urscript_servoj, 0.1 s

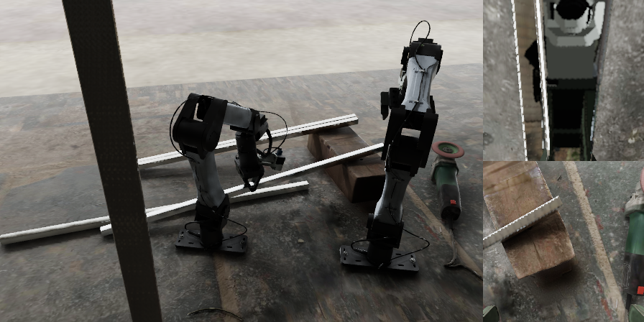R joints -14 77 98 -84 -5 -12, 272 -278 306, 47 -2 -88, -1 -100 2, 92. L joints -19 77 48 -57 6 44, 201 141 69, 2 -12 -99, -89 -45 3, 22. Camera -855 15 836, 84 13 -53, 15 -99 0
servoj([-0.2362, 1.3367, 1.7064, -1.4631, -0.0901, -0.2014]) # right
rq_move(0) # right
servoj([-0.3367, 1.3413, 0.8354, -1.0006, 0.0989, 0.7659]) # left
rq_move(195) # left

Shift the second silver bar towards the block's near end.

servoj([-0.3393, 1.3296, 0.8046, -0.9648, 0.0829, 0.7564]) # left
rq_move(255) # left
